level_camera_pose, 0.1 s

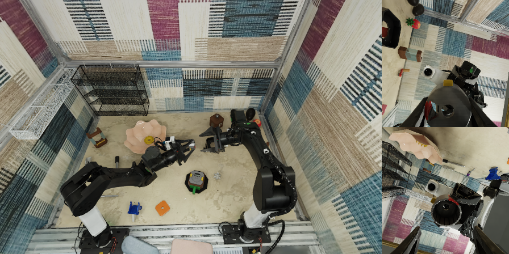R 45 655 454, -92 38 5, 8 33 -94, 66. L -7 674 452, 86 -5 51, -16 -97 18, 48. Camera 893, -1 77 64, 100 1 0
R511664364408538505508533406066 L498668363586495551484403518048

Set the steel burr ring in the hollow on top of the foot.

R506665364409540506508534406066 L498669363586495550484403518036
